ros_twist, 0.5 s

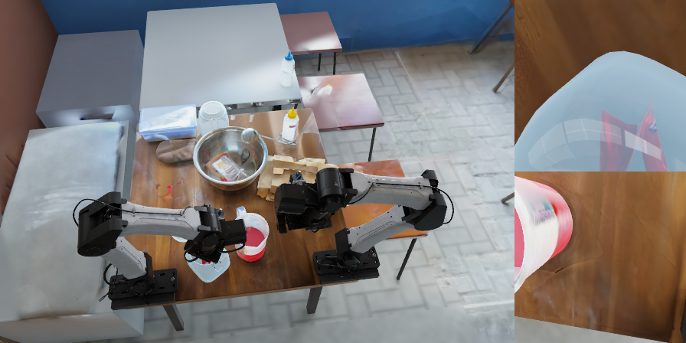R 46 -142 214, 18 19 -96, 8 -98 -18, 93. L 57 124 69, 18 16 -97, -44 -87 -23, 17. Camera -376 18 1111, 56 -7 -83, -12 -99 0

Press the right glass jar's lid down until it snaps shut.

right_twist: {linear: {x: 0.000, y: 0.000, z: 0.000}, angular: {x: 0.00, y: 0.00, z: 0.00}}
right_gripper: {position: 0.094}
left_twist: {linear: {x: -0.009, y: -0.001, z: 0.043}, angular: {x: 0.00, y: 0.00, z: 0.00}}
left_gripper: {position: 0.016}
